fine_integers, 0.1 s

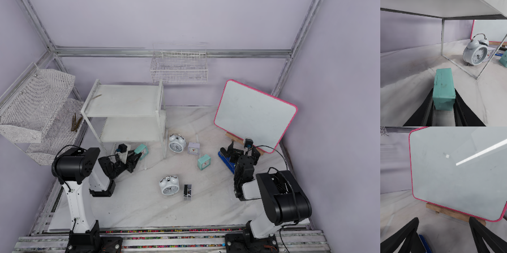R 378 -318 130, 96 -26 -14, -27 -96 -3, 91. L 396 195 47, 78 -60 -18, -60 -80 6, 31. Camera -124 -47 879, 64 -3 -77, -2 -100 1
37820,-31805,13021,22320,-3336,19547,9057,39589,19505,4715,20220,-6253,16561,3141

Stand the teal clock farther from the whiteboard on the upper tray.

37822,-31808,13032,22315,-3339,19551,9060,39605,19517,4707,20234,-6235,16568,0
